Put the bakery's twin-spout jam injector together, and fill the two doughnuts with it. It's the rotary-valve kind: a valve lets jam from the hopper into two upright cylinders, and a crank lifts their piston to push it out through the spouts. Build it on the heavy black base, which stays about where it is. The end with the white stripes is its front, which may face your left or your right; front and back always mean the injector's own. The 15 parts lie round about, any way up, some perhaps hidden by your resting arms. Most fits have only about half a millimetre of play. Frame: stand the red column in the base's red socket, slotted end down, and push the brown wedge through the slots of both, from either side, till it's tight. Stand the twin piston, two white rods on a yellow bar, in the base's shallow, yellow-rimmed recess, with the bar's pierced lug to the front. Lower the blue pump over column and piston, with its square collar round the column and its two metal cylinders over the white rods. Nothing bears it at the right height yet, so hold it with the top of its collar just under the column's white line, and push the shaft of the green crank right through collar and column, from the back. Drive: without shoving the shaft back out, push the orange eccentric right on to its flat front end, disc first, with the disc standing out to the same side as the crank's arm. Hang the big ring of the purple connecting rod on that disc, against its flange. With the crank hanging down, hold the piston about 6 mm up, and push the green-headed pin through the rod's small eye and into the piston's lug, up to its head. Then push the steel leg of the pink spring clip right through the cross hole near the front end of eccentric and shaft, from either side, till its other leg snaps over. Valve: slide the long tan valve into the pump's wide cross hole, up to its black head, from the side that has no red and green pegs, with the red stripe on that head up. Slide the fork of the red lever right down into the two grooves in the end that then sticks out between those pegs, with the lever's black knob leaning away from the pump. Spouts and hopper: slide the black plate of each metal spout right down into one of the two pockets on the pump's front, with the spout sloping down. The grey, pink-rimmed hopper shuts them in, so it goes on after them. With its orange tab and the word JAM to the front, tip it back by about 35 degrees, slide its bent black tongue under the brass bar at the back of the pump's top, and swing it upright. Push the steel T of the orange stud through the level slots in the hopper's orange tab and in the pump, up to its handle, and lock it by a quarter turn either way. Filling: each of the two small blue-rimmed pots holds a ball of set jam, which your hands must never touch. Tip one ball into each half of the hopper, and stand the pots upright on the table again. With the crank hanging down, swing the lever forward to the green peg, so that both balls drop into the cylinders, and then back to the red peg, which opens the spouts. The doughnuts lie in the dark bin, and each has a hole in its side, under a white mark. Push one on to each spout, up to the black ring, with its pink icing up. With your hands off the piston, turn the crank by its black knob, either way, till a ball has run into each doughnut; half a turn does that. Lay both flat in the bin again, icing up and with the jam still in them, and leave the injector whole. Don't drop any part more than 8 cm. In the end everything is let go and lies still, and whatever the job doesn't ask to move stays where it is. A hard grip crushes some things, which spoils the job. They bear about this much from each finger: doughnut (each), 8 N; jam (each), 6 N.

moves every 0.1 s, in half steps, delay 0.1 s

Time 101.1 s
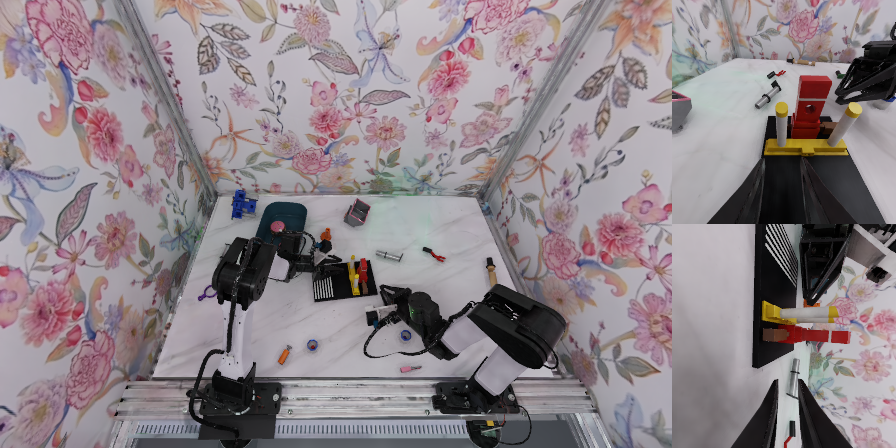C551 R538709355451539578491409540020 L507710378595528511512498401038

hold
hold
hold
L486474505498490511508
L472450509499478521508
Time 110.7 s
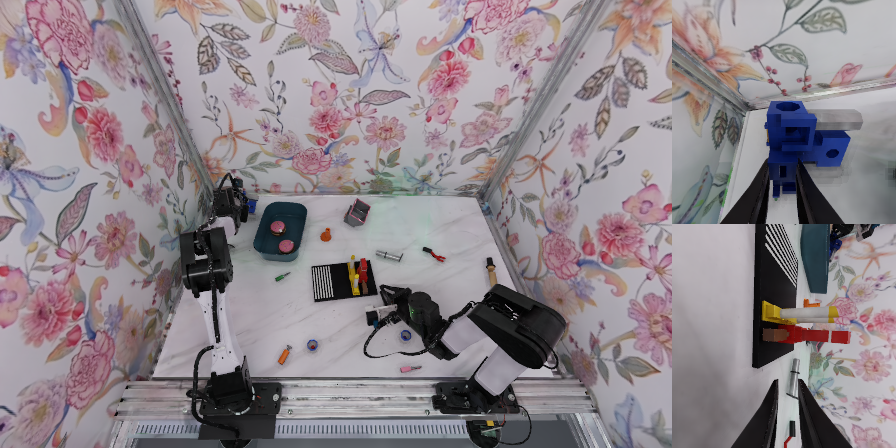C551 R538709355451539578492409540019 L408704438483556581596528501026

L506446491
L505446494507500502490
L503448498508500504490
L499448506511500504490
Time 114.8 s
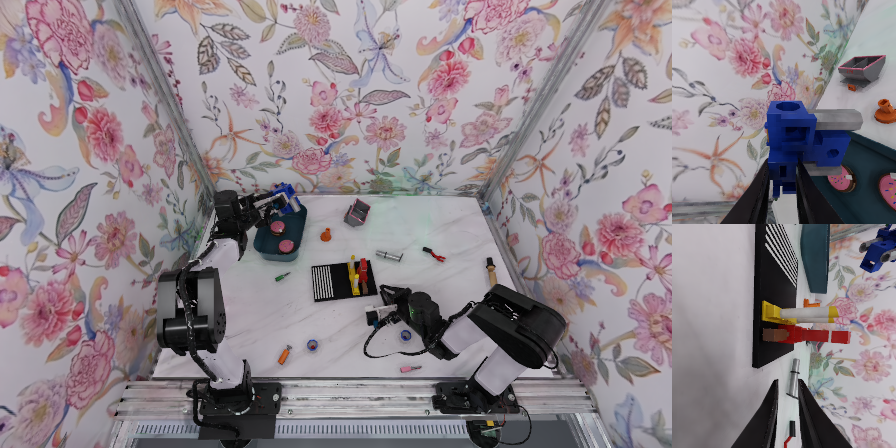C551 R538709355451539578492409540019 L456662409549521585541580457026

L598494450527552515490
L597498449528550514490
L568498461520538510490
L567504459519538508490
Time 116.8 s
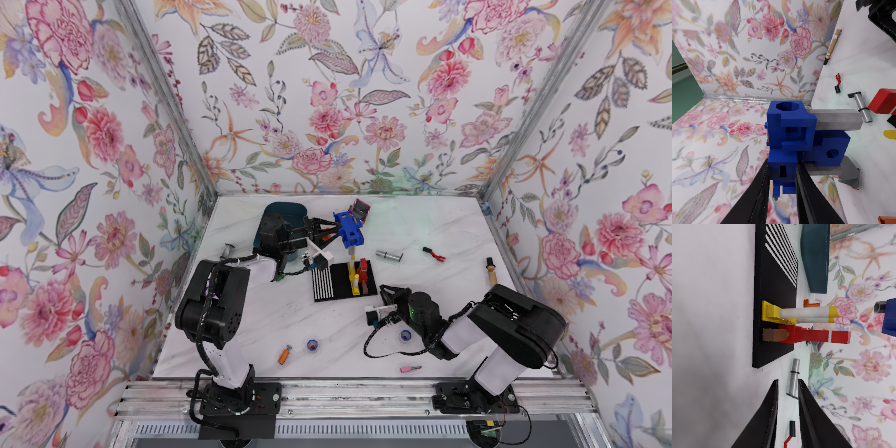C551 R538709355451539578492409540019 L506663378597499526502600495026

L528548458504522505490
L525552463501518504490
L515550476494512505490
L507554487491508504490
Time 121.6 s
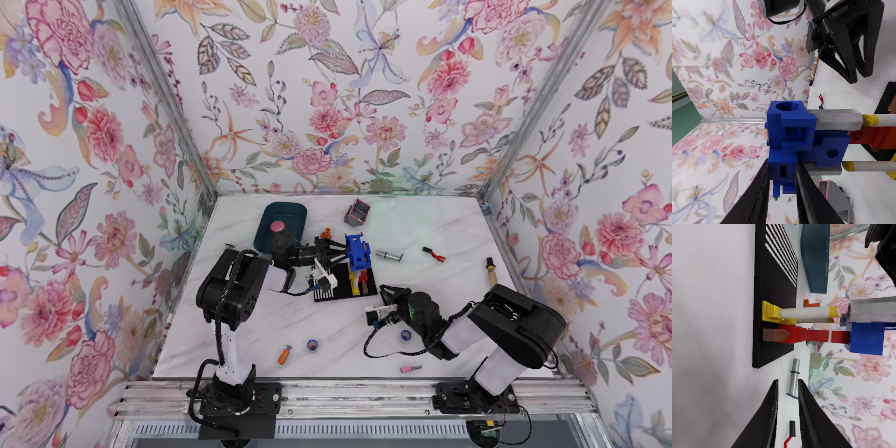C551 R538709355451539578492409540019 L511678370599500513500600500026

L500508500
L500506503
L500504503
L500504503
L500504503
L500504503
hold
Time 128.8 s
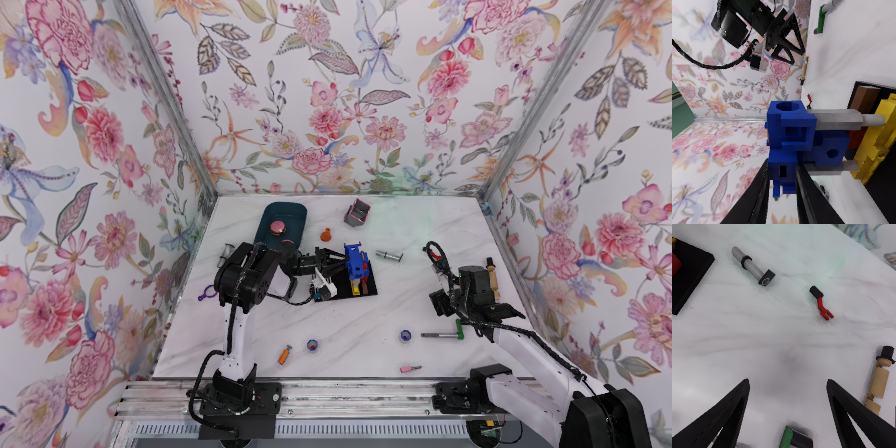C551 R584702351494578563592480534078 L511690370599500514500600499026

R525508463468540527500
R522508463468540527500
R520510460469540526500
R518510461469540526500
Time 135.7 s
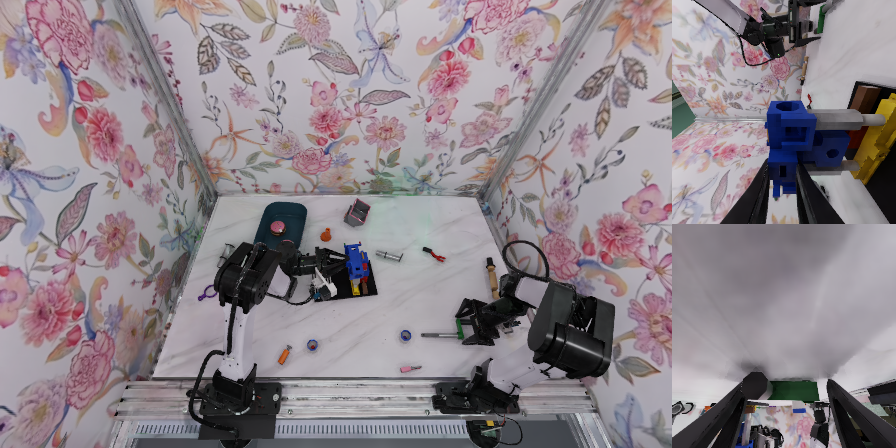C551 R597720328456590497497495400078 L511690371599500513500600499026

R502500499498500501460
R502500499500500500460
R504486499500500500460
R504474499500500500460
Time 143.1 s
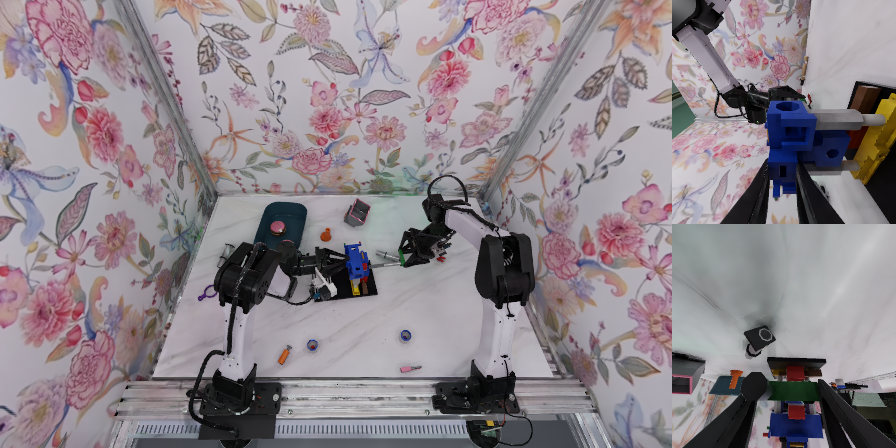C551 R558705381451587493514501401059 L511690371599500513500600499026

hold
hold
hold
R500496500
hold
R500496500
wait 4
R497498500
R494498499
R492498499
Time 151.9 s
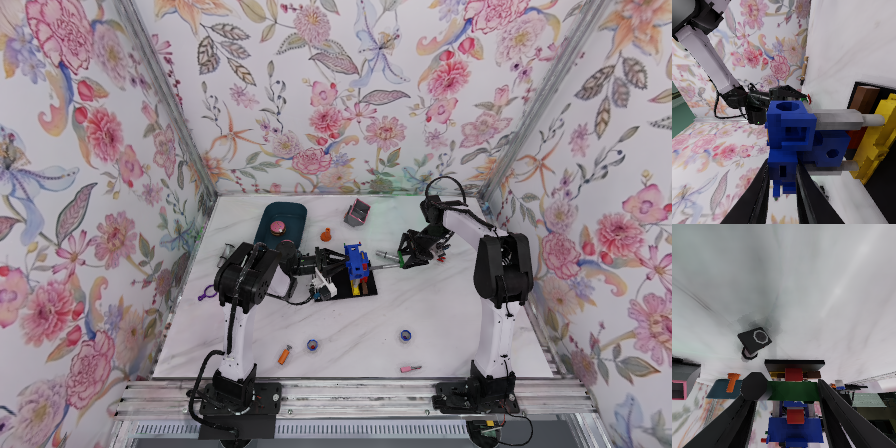C551 R557706381452587492515499401059 L511690370599500513500600499026

R506492501
R504494502
R505496504
R504500502
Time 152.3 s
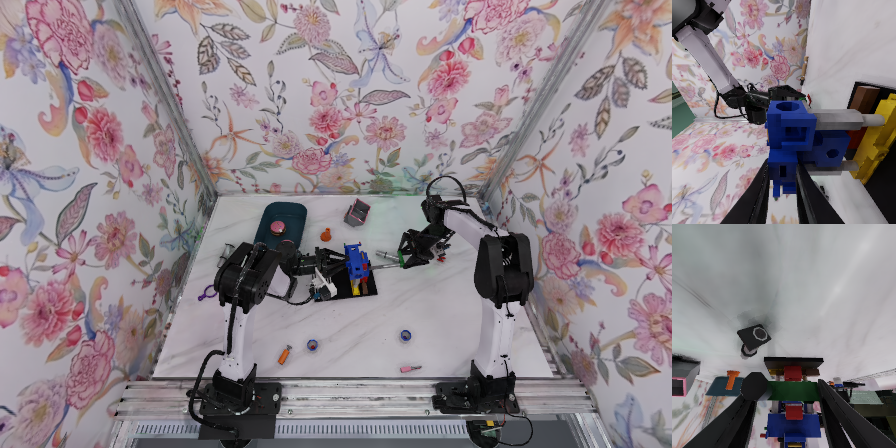C551 R557705381451587492515499401059 L511690370599500513500600499026

R504500502
R504502502
R504502502
R504502502
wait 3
R496502501
R490500500
R487500500
R491500502
R493500500
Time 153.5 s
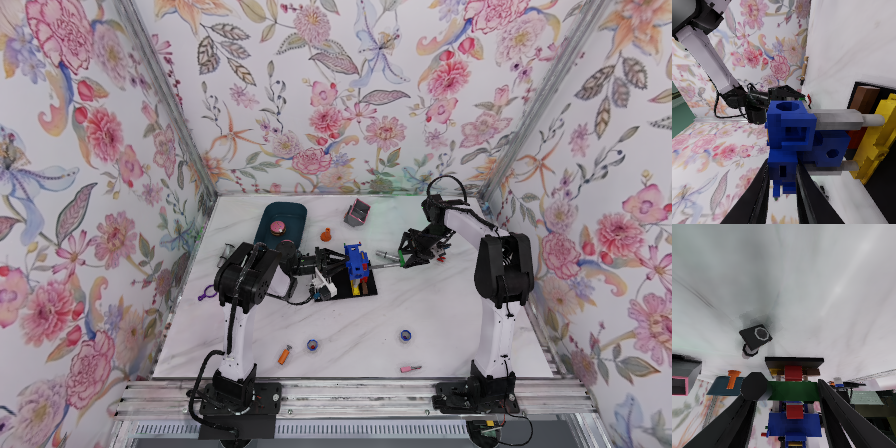C551 R558705381451587492515500401059 L511690370599500513500600499026

R493500500
R493500500
R493500500
R493500500
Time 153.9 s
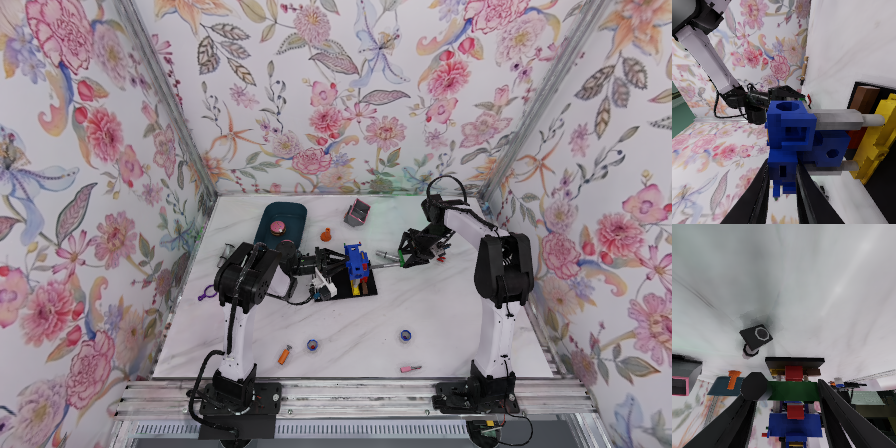C551 R557705381451587492515500401059 L511690370599500513500600499026

hold
hold
hold
hold
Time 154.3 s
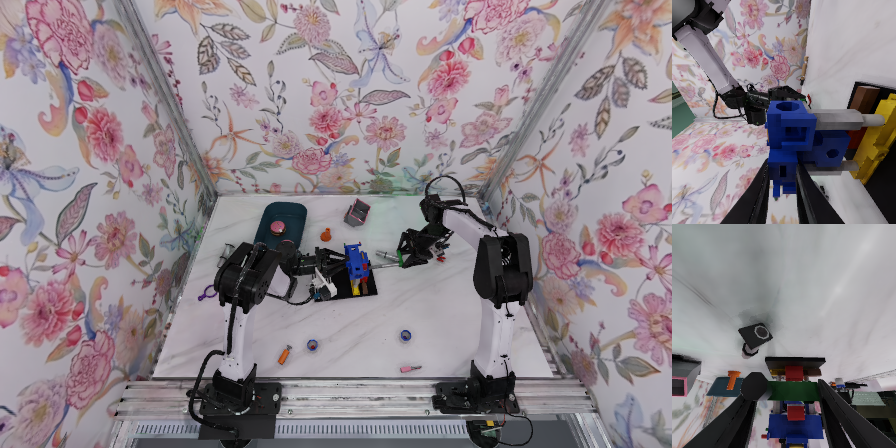C551 R557705381451587492514500401059 L511690370599500513500600499026

hold
L500498500
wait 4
R494500499
R486500498
R480500497
R478502497
R480502497
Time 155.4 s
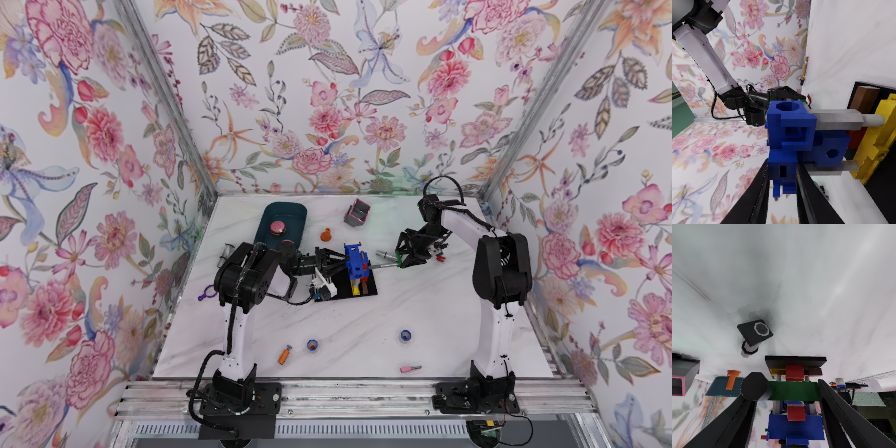C551 R554705381451587493515500401059 L511690370599500513500600499026

R483502498
R483502498
R483502498
R488502497
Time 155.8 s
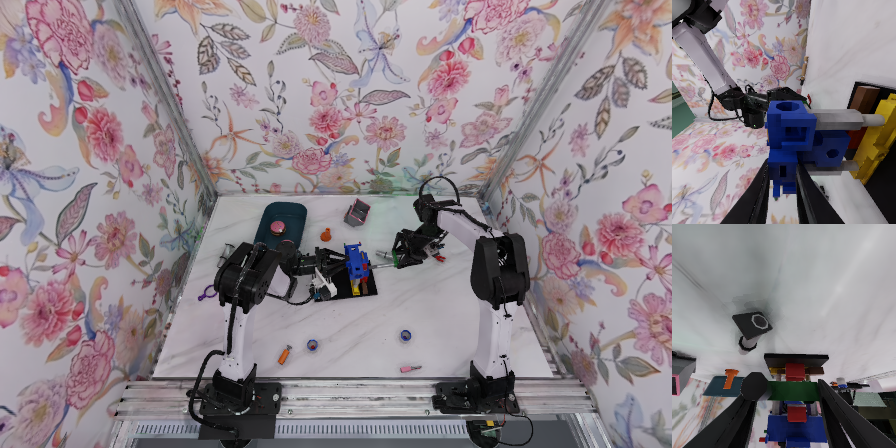C551 R552705381452587493515500401059 L511690370599500513500600499026

R493502498
hold
hold
hold
hold
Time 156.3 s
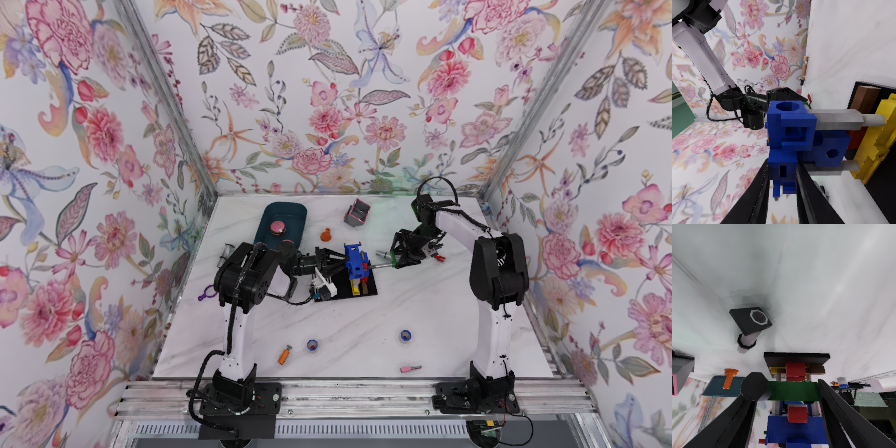C551 R551705381452587493515500401059 L511690370599500513500600499026

hold
hold
R493504498498500501508
R486504498
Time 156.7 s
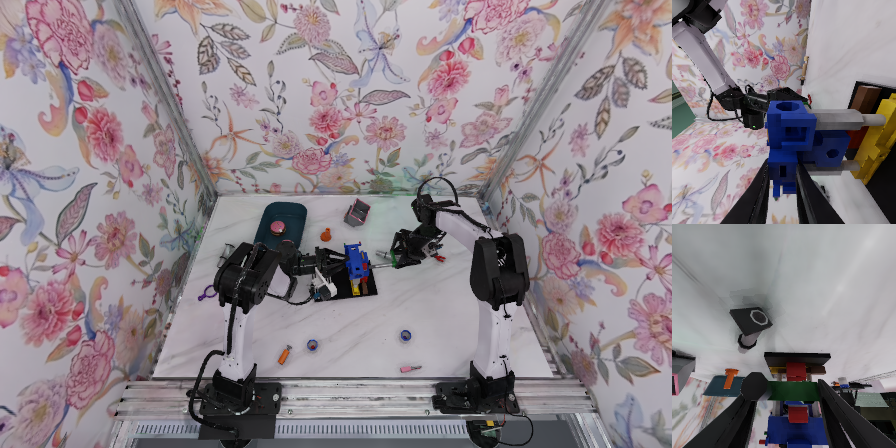C551 R551705381452587493514500401059 L511690370599500513500600499026

R480504497
R478504497
R483504498
R485506497
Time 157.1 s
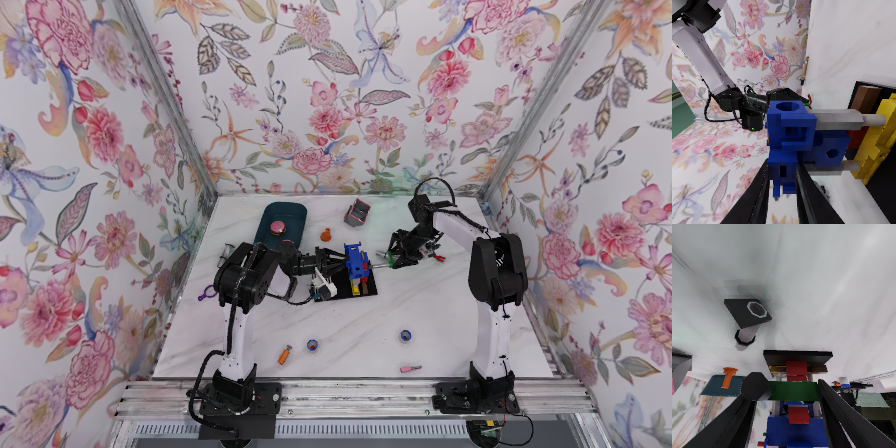C551 R548705380452587493515500401060 L511690370599500513500600499026

R485506497
R485506497
R489504498
R494504499
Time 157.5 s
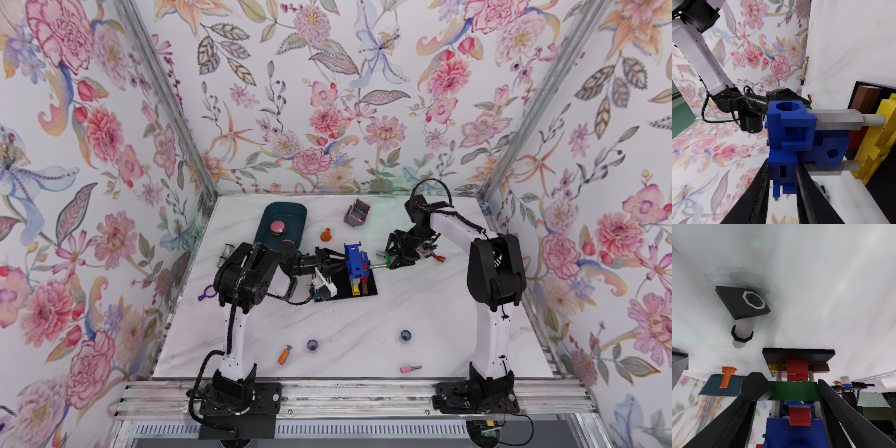C551 R546705380451587493515500401060 L511690370599500513500600499026

R499506498
R499504498
R499504498
R499504498
R499504498
R499504498
R500504500
R500504500
R500504500
R500504500
R500504500
R492504499
R486504498
R483504498
R480504497
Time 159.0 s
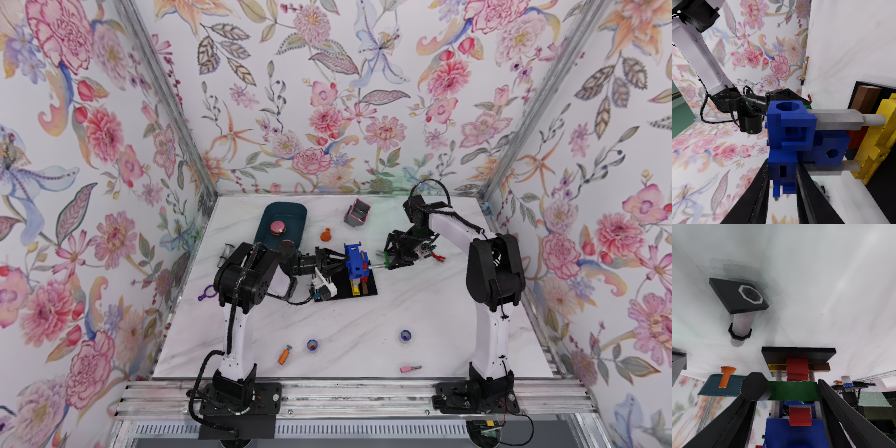C551 R544705379451587493514500401060 L511690370599500513500600499026

R482504499
R480506500498498501500
R486506501
R488506501
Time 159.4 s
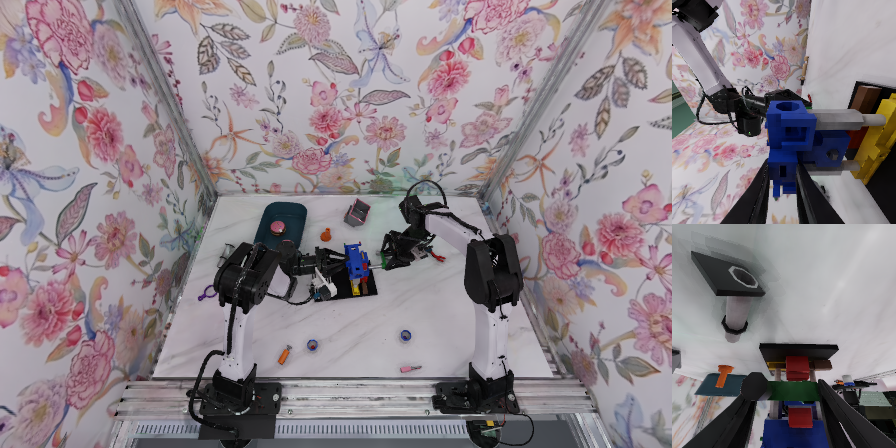C551 R542705379451587493514500401060 L511690370599500513500600499026

R491506502
R492506503
R494506502
R494506502
R494504502
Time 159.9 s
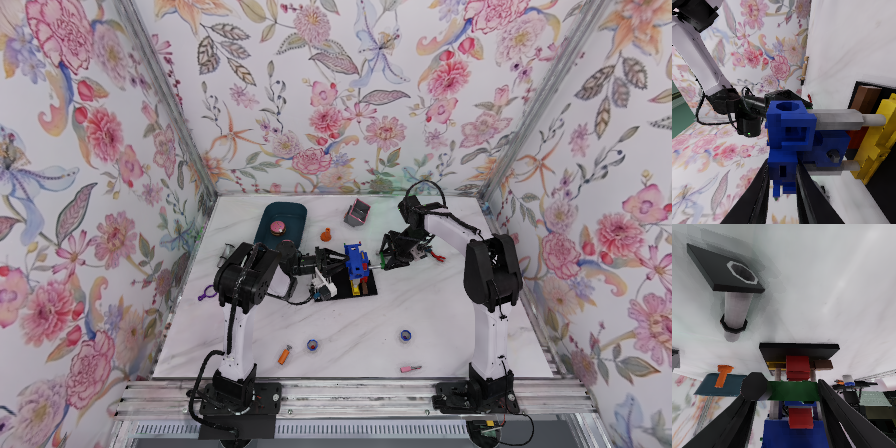C551 R541705379451587492515500401060 L511690370599500513500600499026

R498504501
hold
R504502502
R504502502
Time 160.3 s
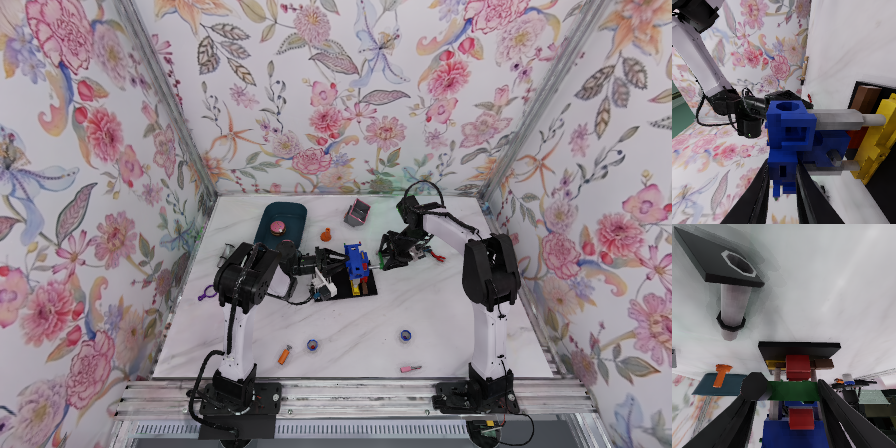C551 R541706379451587491515499401060 L511690370599500513500600499026

R504502502
R504502502
R504502502
hold
R494502499
R486500498
R489500498
R483500498
R480500497
R483500498
R483500498500502500500
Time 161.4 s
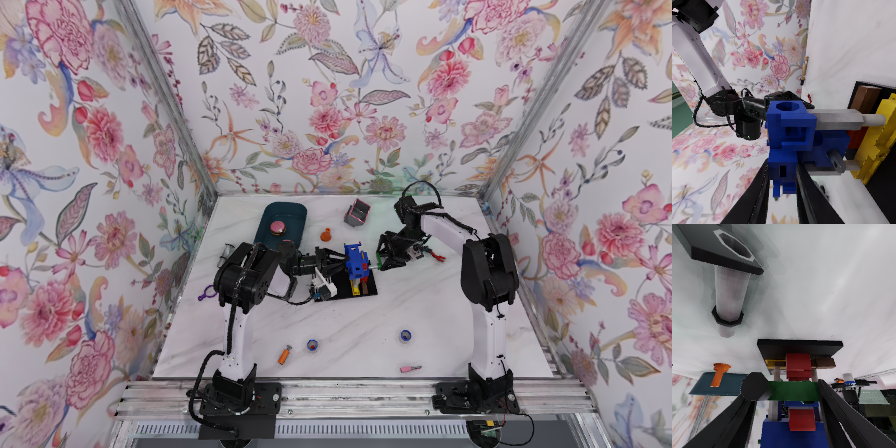C551 R538706379450586491516499401060 L511690371599500513500600499026

R483500498
R483500498
R486500498
R492500499
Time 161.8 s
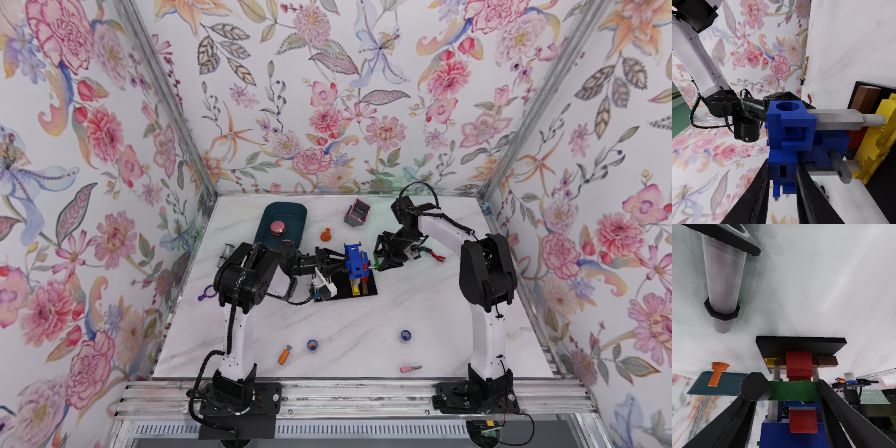C551 R536706378450586492516499401060 L511690370599500513500600499026

R494500499
R496500501
R496500501
hold
hold
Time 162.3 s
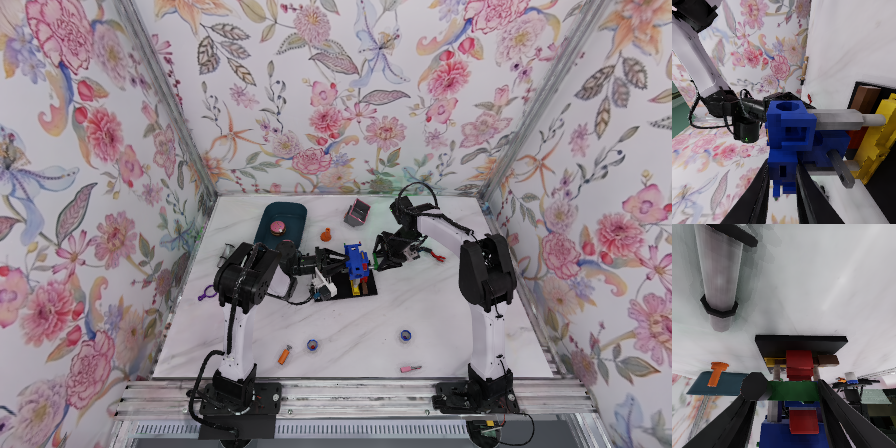C551 R536706378450586491515499401060 L511690370599500513500600499026

hold
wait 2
R494500499
R488500497
R489500498
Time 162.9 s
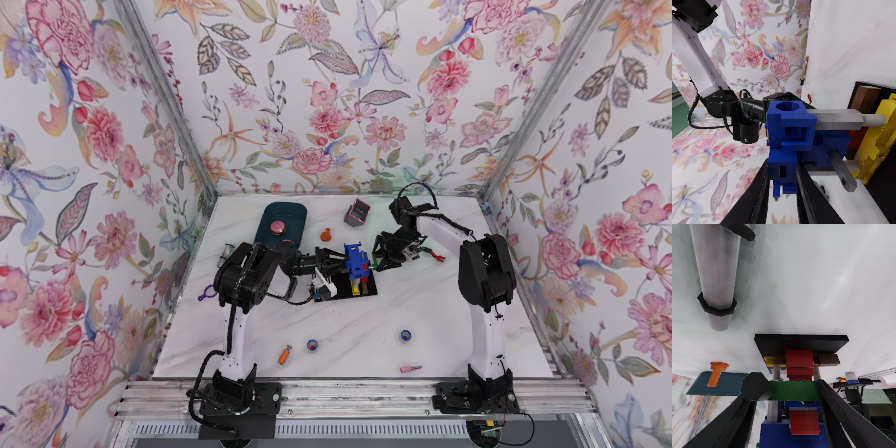C551 R535706378450586492515499401060 L511690370599500513500600499026

R486500498
R486500498
R489500498
R486500498
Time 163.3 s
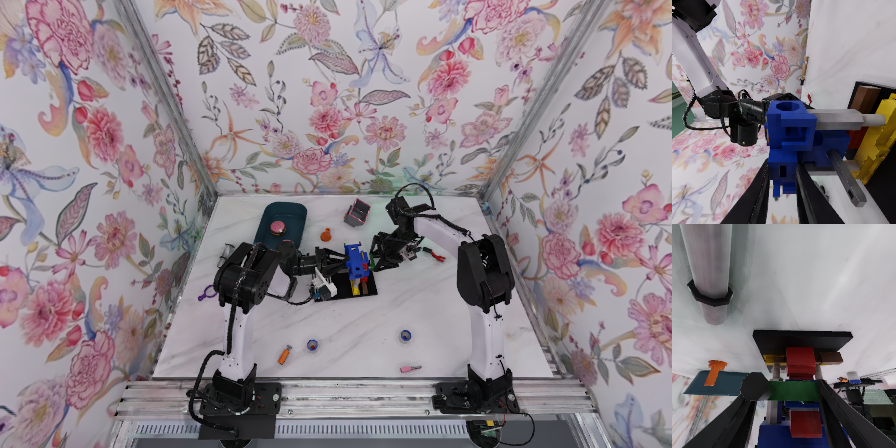C551 R533706378450586492515499401060 L511690370599500513500600499026

R486500498
R488500497
R492500499
hold
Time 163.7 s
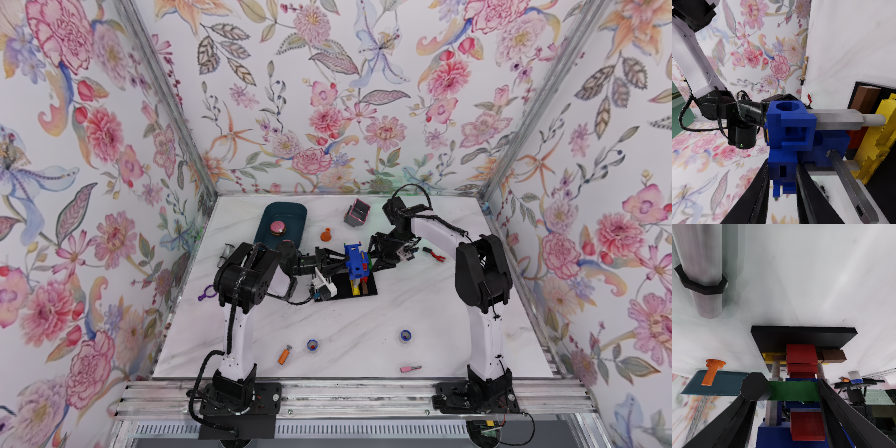C551 R531706377451587492515499401060 L511690370599500513500600499026

hold
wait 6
L500500500500500500526
L500500500500500500526
L493502498498500501517
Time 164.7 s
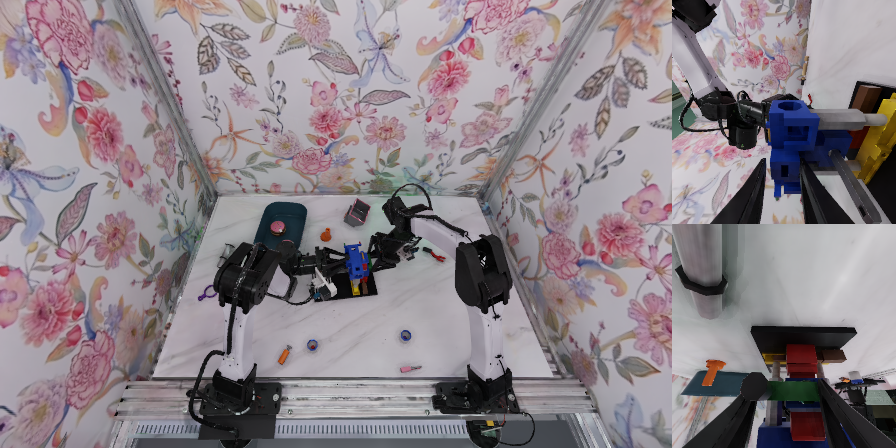C551 R531706377451587492515499401060 L511689370599499513500600501051

L486506498
L474508495
L467512493
L474514492
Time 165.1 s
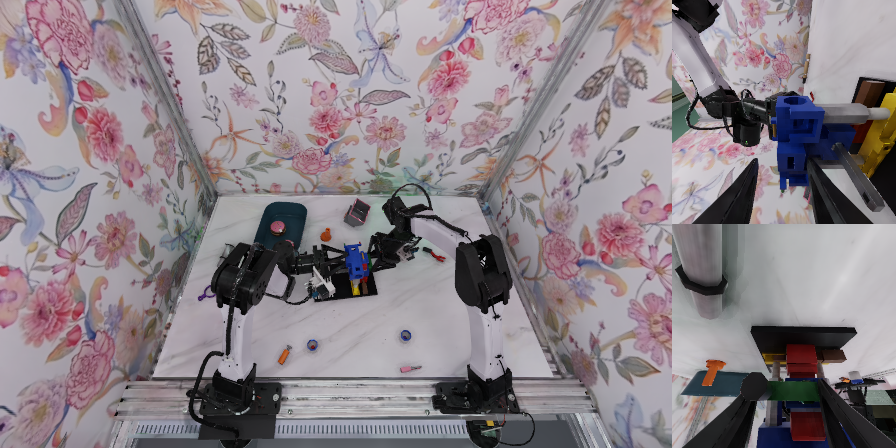C551 R531706377451587492515499401060 L508688371599499515501600501051

L478512491
L482512489496504501500
L480512490496504501500
L480510490496504501500
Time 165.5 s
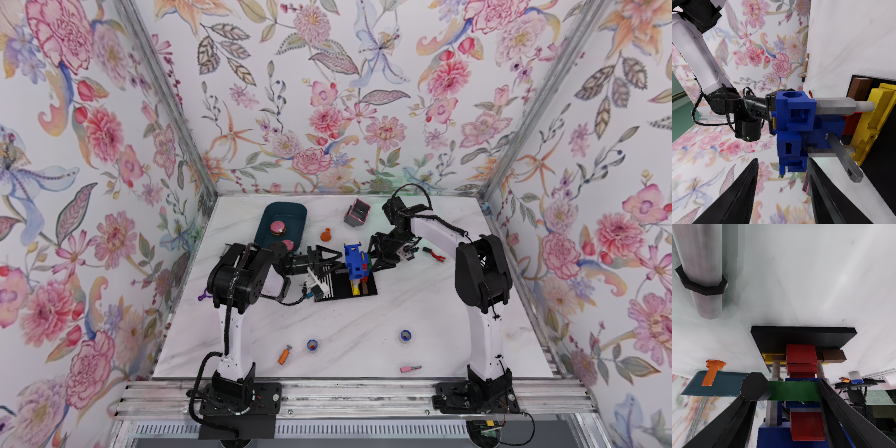C551 R531706377451587492515499401060 L505688371599499515501600502051

L480512490494504502500
L482514489491504502500
L486512491491502502500
L491510492494502502500
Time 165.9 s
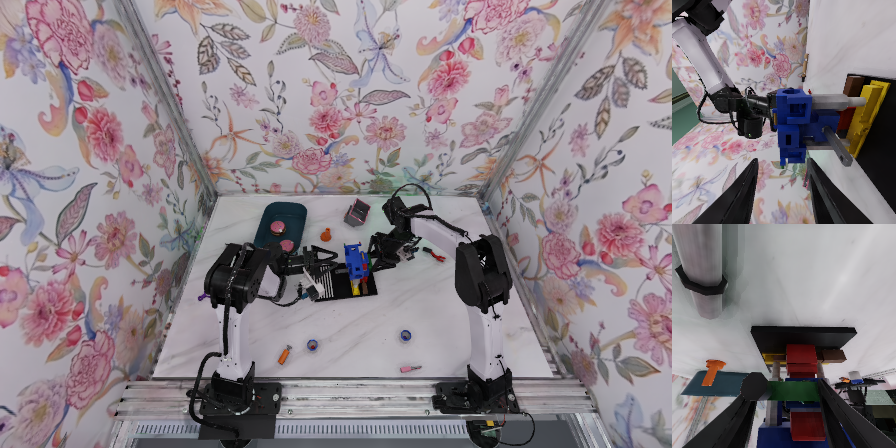C551 R531706377451587492515499401060 L502689370599499515501600503051

L497510492493502500500
L498512494493502500500
L498514494491502502500
L498516494491502502500
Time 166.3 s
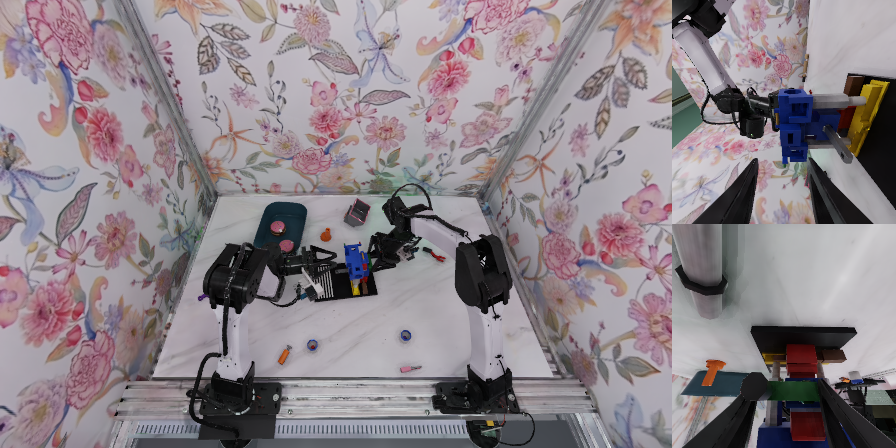C551 R531706377451587492515499401060 L502688370599499514501600504051

L498516497490502503500
L499512498491502502500
L500512500493500500500
L500508500
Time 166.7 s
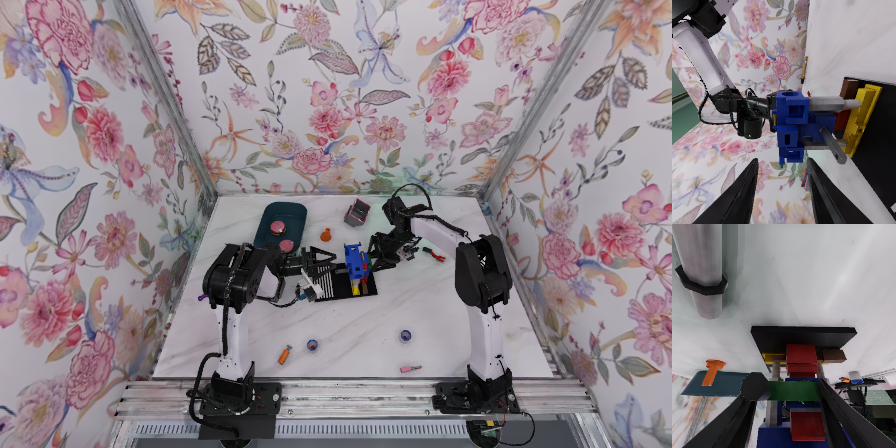C551 R531706377451587492515499401060 L501689369599500513500600501051

L500506500
L500506500
L500506500
L500506500
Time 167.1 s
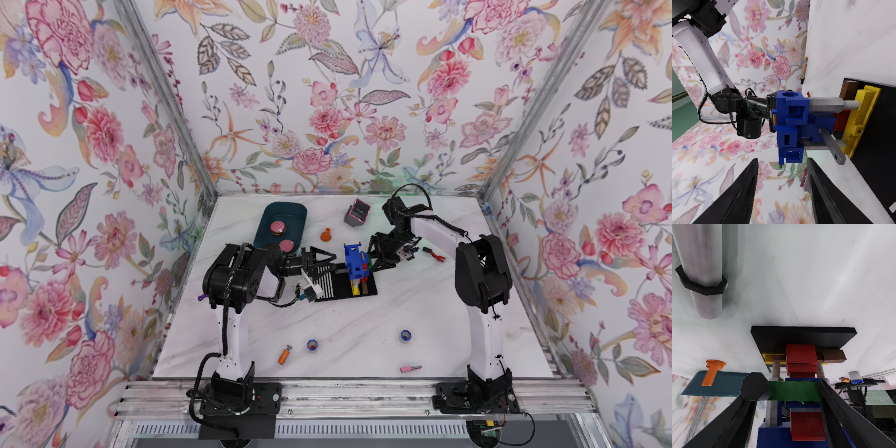C551 R531706377451587492515499401060 L501689369599500513500600500051

L501506502
hold
hold
hold
hold
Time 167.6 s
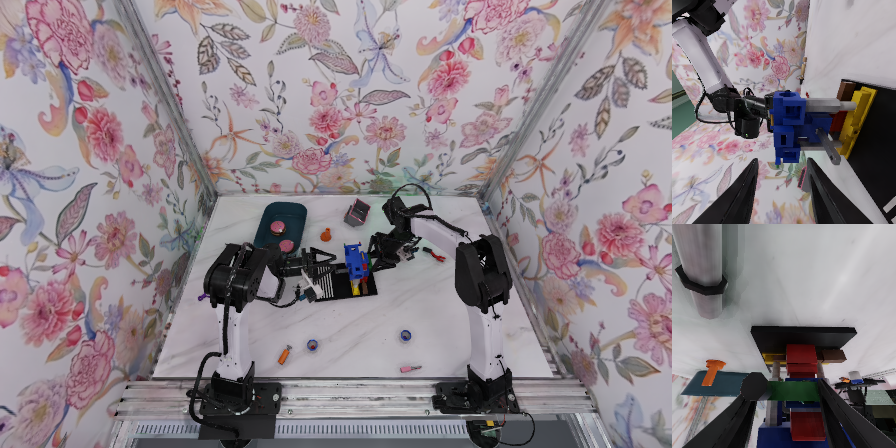C551 R531706377451587492515499401060 L501690369599500513500600499051

hold
hold
hold
R503500500501500502525
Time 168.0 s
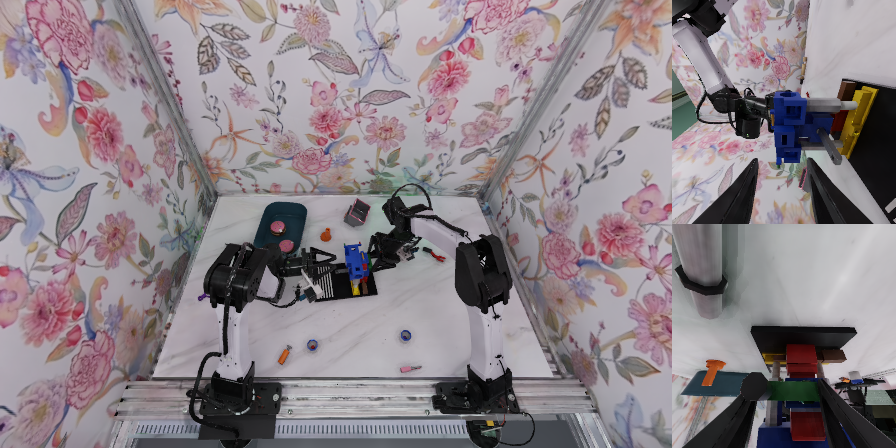C551 R531706377451587492515499401060 L501690369599500513500600500051

R505500504500500500525
R515494506500500497515
R528488507
R534476509501504494500
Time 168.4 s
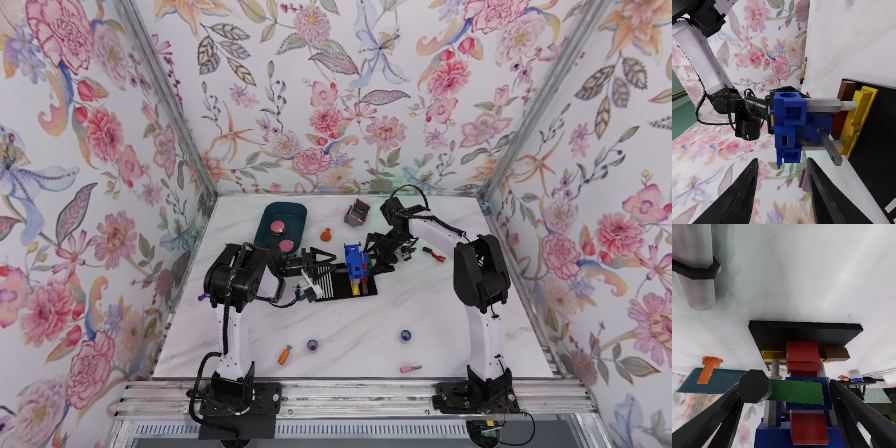C551 R529706377449586491516499401084 L501690369599500513500600500051

R540464510502504496500
R551452511504504495500
R558440511502504493500
R557448512504504492500
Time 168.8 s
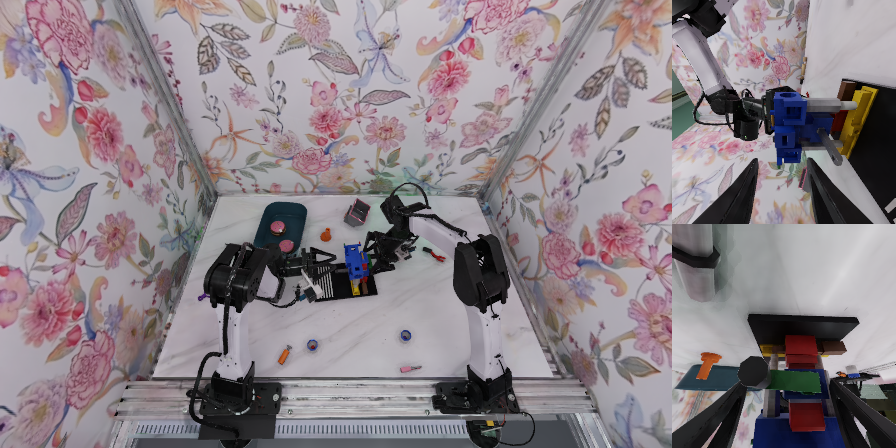C551 R530703377448585489517498402084 L501690369599500513500600500051

R550456510504504492500
R541472501504504492500
R538476501504504492500
R535476503505504494500
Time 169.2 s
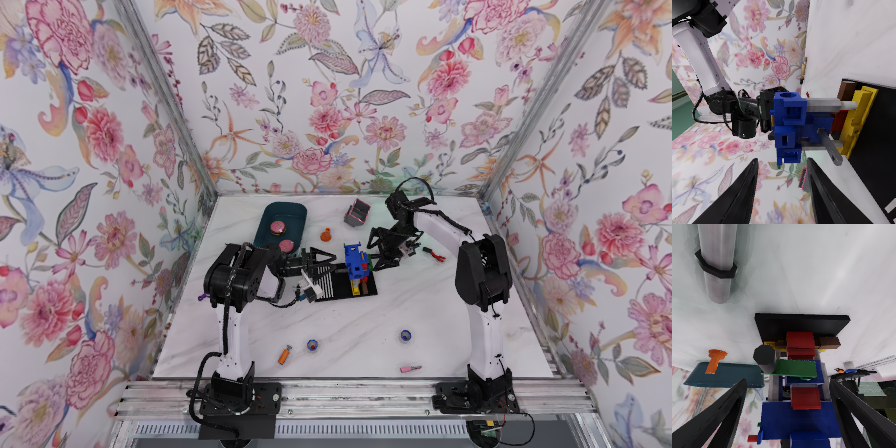C551 R531700378448585489517498401084 L501690369599500513500600500051

R535476503505504494500
R532476503505504494500
R526478505505504494500
R515488503505502494500
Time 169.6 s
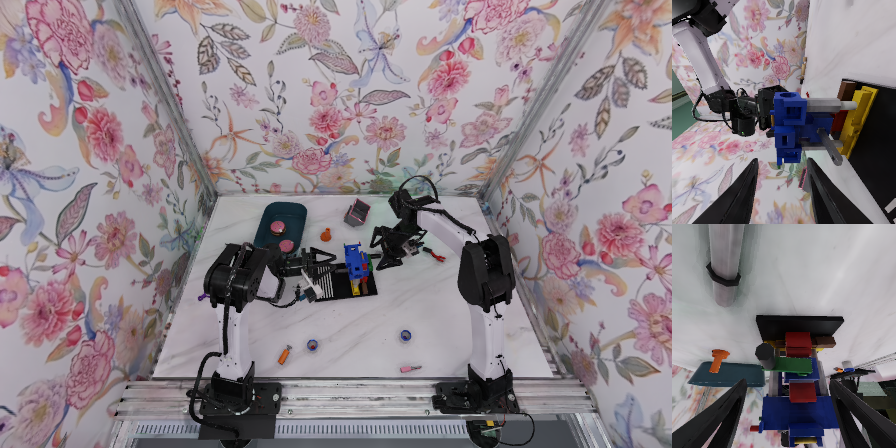C551 R535697378449586491515499401084 L501690369599500513500600500051

R506500501
R501506502
R498504501
R498504501
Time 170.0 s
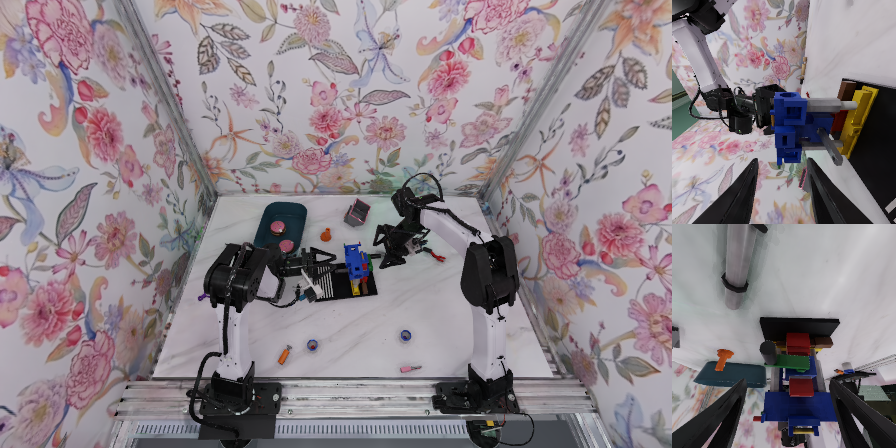C551 R536697378451587492515499401084 L501690369599500513500600500051

hold
hold
hold
hold
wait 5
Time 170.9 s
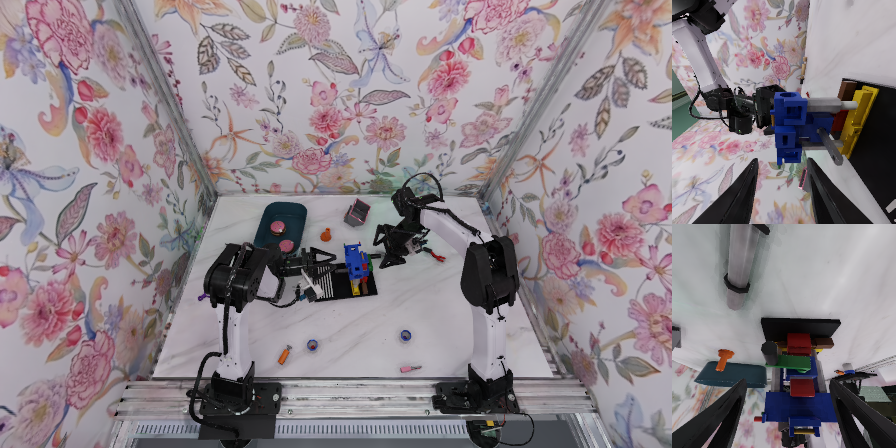C551 R536697379451587493515500401084 L501690369599500513500600500051

hold
R514490499510490503500 L492494516488490501486
R527478499522480506500 L487490533476482501485
R539466498533470507500 L480482546464472499491
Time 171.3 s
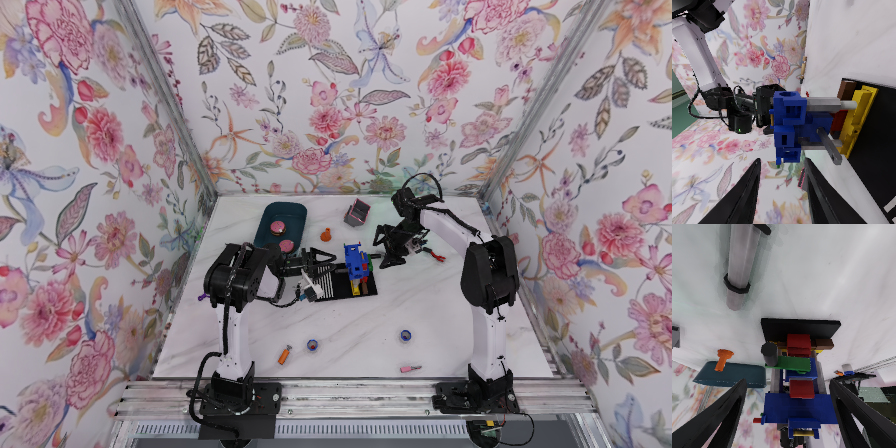C551 R537698378451587492518501402084 L501691370599501516500600495038

R542448503543466510500 L474470555462468499500
R541442504547462512500 L472464556462466499500
R536446501548460511500 L471468555457464500500
R533454497547460509500 L473476551454464500500
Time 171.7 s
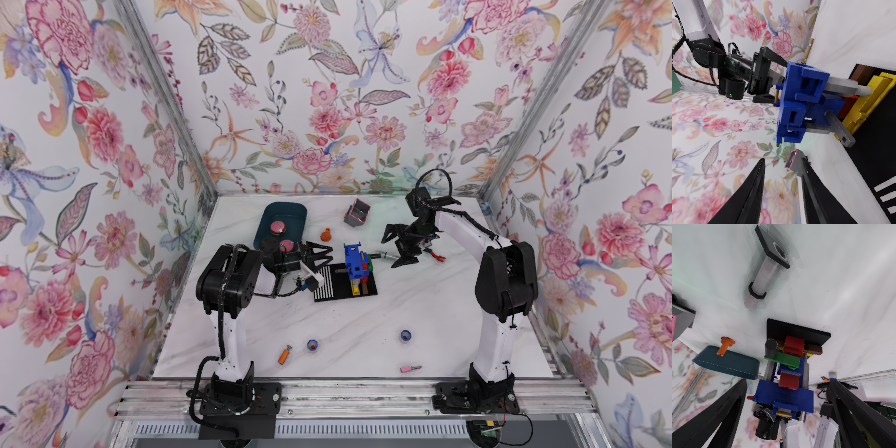C551 R545691377449586501532521408084 L498688378595505530502597477037

R532458496549460508500 L474480548452464499500
R532458496549460508500 L477482545453466498500
R533458497550460507500 L477482543452466496500
R530458497551460504500 L479482539452466496500
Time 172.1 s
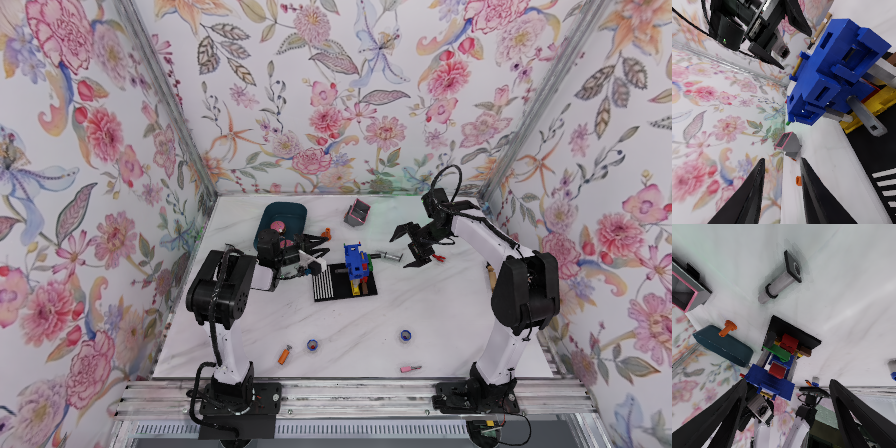C551 R552687375446584509546538420084 L495687385589514544507590456037

R531460494552460503500 L482480536452466496500
R527462492553460500500 L487478533454468495500
R528462491554460499500 L490480530454468495500
R527464492553460497500 L497482522454468495500
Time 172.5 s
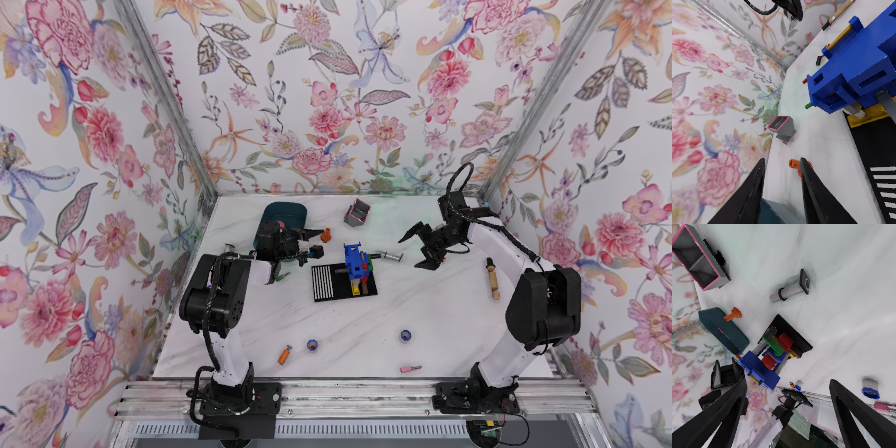C551 R558683372445581518559553439084 L492686391581524554518577439037

R527466492555460496500 L502484519454468495500
R527468492554462494500 L502482516455468494500
R526468491555462493500 L502482516457468493500
R524468492555462493500 L504486515457466493500
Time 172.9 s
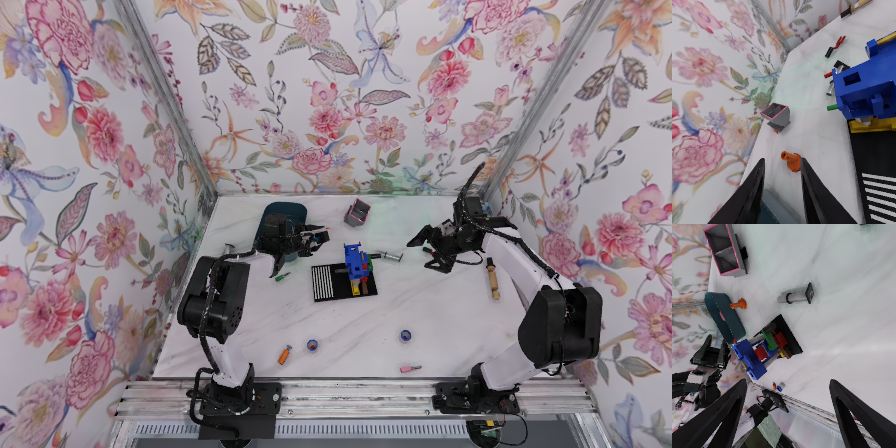C551 R564680369444579526569561462084 L492687395573537558529560426037

R523470490556462490500 L505486514458466492500
R521472491554462489500 L505488514461464492500
R520474490556462488500 L504490515463462491500
R520476490555464486500 L503496513463460491500
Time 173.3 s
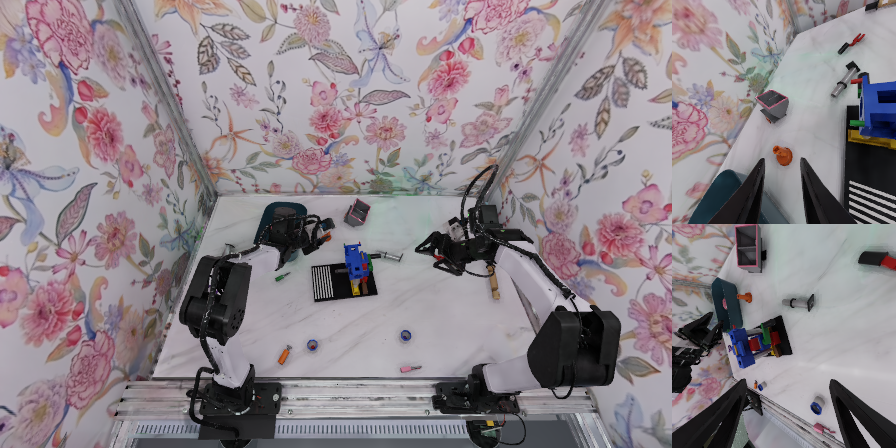C551 R568678365444576534577563487084 L494688397564548561543543421037

R519476488556464485500 L502504516464460489500
R517476489555466483500 L501514517464458489500
R517476489555466483500 L499524518464458489500
R516480491555466480500 L499534518464456489500
